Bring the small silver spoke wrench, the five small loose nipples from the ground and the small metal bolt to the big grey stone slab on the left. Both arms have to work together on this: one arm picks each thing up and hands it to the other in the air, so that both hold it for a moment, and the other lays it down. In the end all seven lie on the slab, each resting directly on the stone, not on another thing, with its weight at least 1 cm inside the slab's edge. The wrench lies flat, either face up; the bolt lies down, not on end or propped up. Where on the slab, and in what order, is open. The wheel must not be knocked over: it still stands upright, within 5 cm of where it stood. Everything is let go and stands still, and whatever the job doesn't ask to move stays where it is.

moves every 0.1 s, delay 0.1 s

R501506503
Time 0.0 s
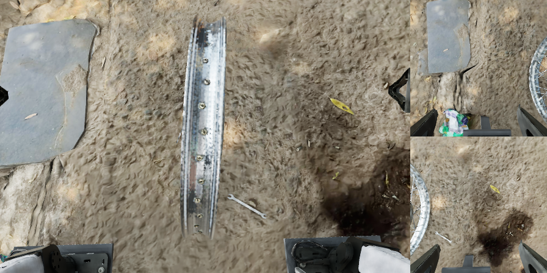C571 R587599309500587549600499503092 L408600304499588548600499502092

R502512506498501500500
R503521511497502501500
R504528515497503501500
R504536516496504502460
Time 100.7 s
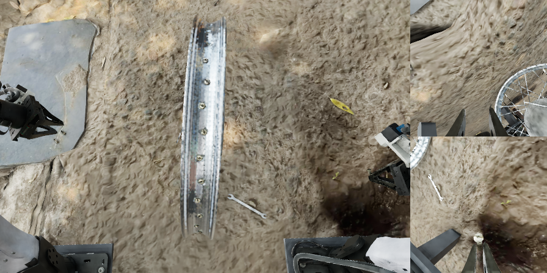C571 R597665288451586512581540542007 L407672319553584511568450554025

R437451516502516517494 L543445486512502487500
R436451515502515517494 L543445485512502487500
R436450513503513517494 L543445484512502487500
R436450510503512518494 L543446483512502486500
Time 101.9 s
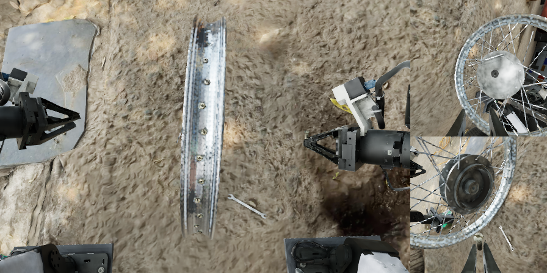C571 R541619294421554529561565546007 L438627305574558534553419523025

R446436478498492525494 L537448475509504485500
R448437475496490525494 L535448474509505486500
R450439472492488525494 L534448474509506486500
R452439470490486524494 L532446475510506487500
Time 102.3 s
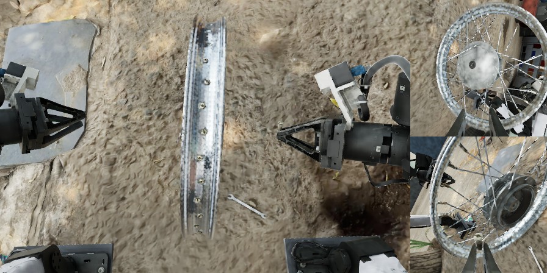C571 R524601290408533521539574555007 L447614300580548536547412512025

R454443469487485523494 L531444475511507488500
R456447470486484522494 L530441474512508488500
R458455472482483519494 L530440472512508489500
R460464474480482516494 L530442469511509489500
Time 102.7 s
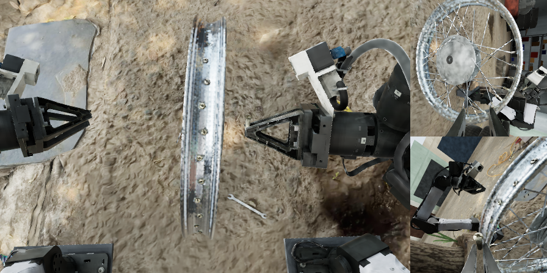C571 R508585285401511504511581557007 L456599295586537536541409496025

R464473477479483513494 L528445467509509490500
R468479478480485510494 L526450466507509491500
R478488481482488506494 L520460472505507492500
R477492483483488505494 L521462472505507492500
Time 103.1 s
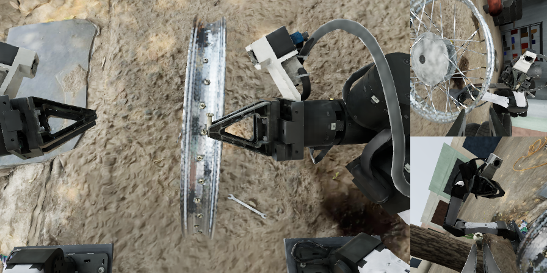C571 R497577282401497490493588547007 L463586289590528533535408484025

R475492483485488505494 L522463471505507493500
R477496483486489503494 L519466471504507494500
R478498485487491502494 L517470475503505494500
R480495486490492503494 L517475480502503495500
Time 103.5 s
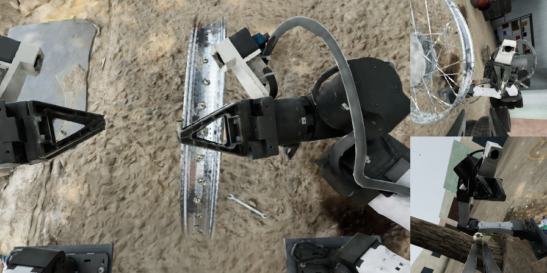C571 R489576278403491480483591537007 L470578284593522528529407476025

R481494487491494503494 L516479482501502495500
R484494490492496502494 L512482484500501496500
R489491492495498502494 L507486486500500497500
R492489493497499502494 L506489488
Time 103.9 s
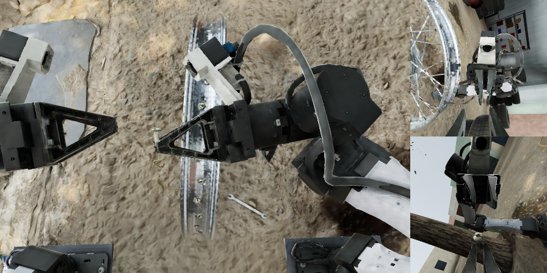C571 R484578277404489476482594529007 L474575282594520527526407476025

R492486492499499503494 L505489489501500497500
R492484491500499504494 L505488489502501497500
R492484492500499504494 L505490489501501497500
R492485492500500503494 L505492489501501497500
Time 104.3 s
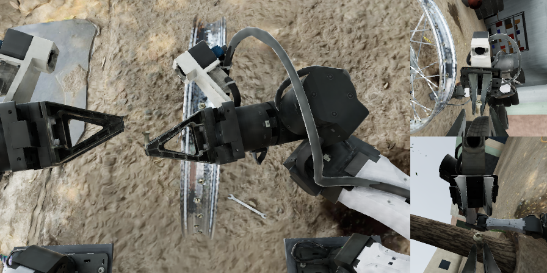C571 R481577276404488475481594527007 L476573282595518527525407475025

R493485493500500503494 L504493489501501497500
R496485493501500503494 L502496490
R498487495 L501498490
R500489495 L500499490
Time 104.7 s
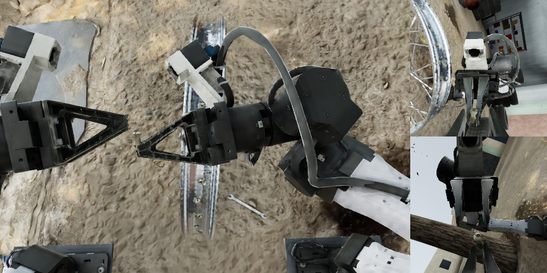C571 R480576275404488475481594528007 L477572281595516528524406474025

R500489494 L500499490
R500489494 L500499490
R500489494 L500499490
R500491495 L499500492
